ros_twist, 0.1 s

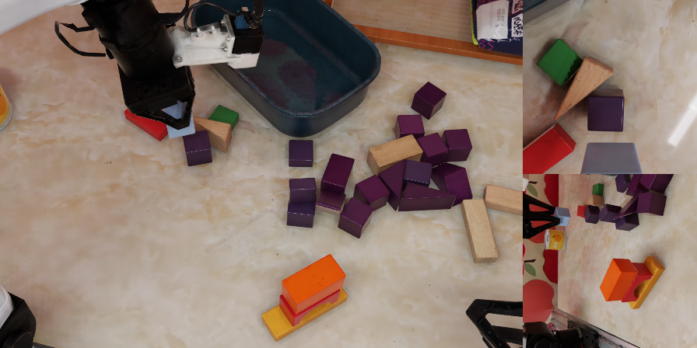R 110 -128 164, 51 73 -46, -4 -51 -86, 44. L 307 211 108, 12 -19 -97, -88 -47 -2, 28. Camera -128 10 699, 53 13 -84, 24 -97 0

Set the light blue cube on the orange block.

right_twist: {linear: {x: 0.000, y: 0.000, z: 0.000}, angular: {x: 0.00, y: 0.00, z: 0.00}}
right_gripper: {position: 0.044}
left_twist: {linear: {x: -0.085, y: -0.115, z: 0.023}, angular: {x: 0.00, y: 0.01, z: 0.16}}
left_gripper: {position: 0.017}
